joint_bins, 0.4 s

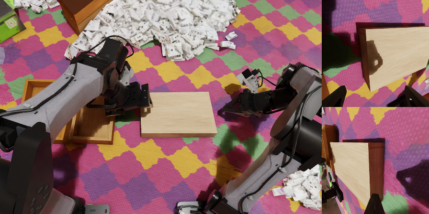R joints -35 117 80 -73 -40 -42, 311 -272 71, 15 69 -71, 5 -72 -70, 0. L joints -19 94 66 -48 25 -24, 297 23 102, 6 -45 -89, 2 -89 45, 88. Camera 0 8 716, 44 -9 -90, -3 -100 8

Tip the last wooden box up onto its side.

128 128 128 128 128 128 0 128 129 127 131 134 126 247
